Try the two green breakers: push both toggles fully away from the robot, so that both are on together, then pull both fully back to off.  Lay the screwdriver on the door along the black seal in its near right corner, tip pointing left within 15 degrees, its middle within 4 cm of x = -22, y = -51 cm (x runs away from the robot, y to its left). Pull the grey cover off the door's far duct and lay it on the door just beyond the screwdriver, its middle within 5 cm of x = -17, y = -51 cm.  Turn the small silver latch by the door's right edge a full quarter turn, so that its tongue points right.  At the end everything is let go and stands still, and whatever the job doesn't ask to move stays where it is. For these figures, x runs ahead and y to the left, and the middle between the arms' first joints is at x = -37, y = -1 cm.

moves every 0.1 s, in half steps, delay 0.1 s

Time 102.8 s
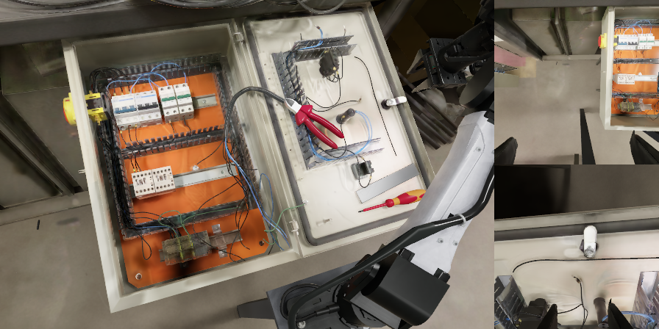C565 R614647374483597515521519404039 L417559282484588545595501531092

R538460489499500485500
R534464496501500485500
R520476499502500488500
R507492498
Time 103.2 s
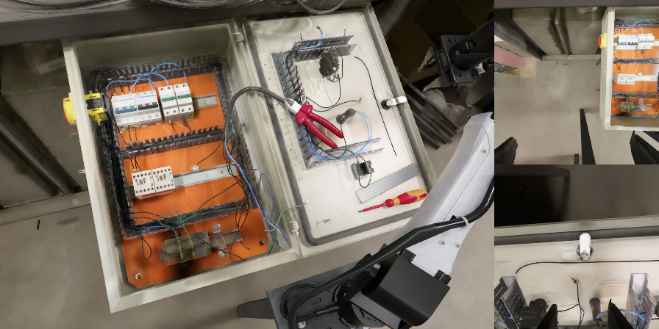C565 R619642373488598516523519404039 L417559282484588545595501531092

R498508493
R495518492
R492520493494500504500
R493516495
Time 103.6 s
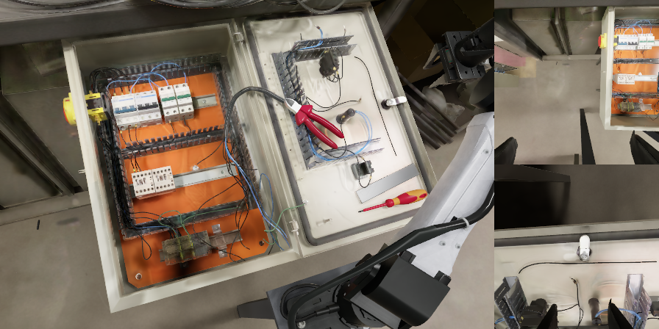C565 R620640373491598516523518404039 L417559282484588545595501531092

R494514498
R494514498
R494514498
R496514499
R497512501
R497512501
R497510501
R499504502
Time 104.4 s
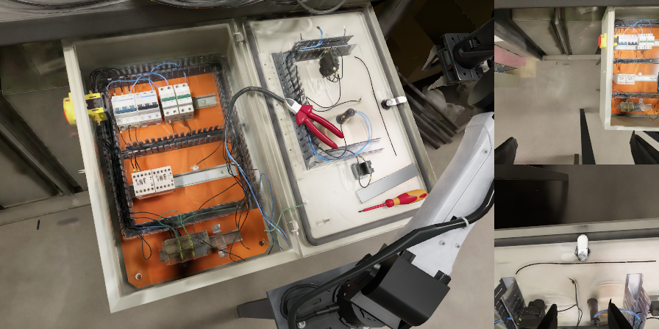C565 R619641373490598515523517404039 L417559282484588545595501531092

hold
hold
hold
hold
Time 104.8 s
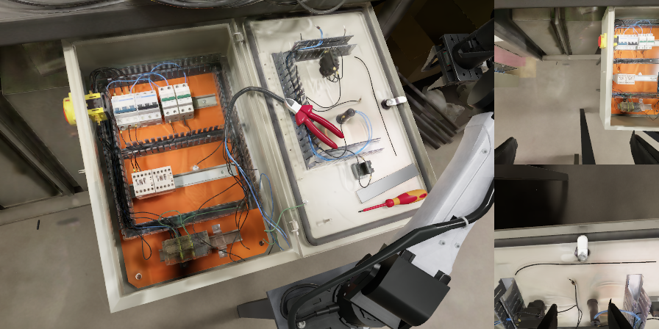C565 R619641373490598515523517404039 L417559282484588545595501531092

hold
hold
hold
hold
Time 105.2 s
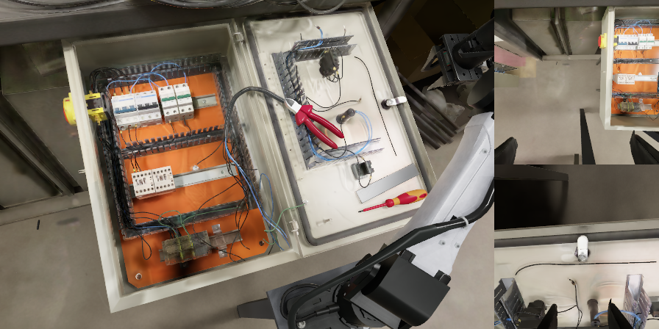C565 R619641373490598515523517404039 L417559282484588545595501531092

hold
hold
hold
hold
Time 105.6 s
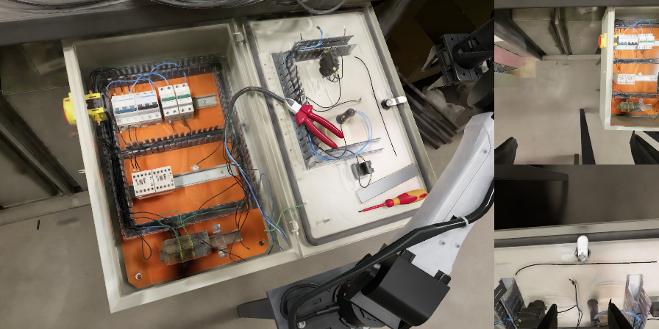C565 R619641373490598515523517404039 L417559282484588545595501531092

hold
hold
hold
hold
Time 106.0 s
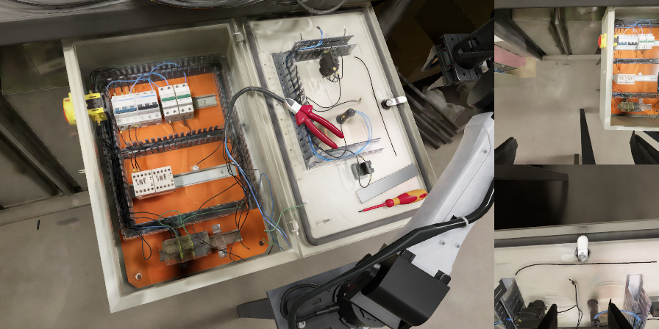C565 R619641373490598515523517404039 L417559282484588545595501531092

done
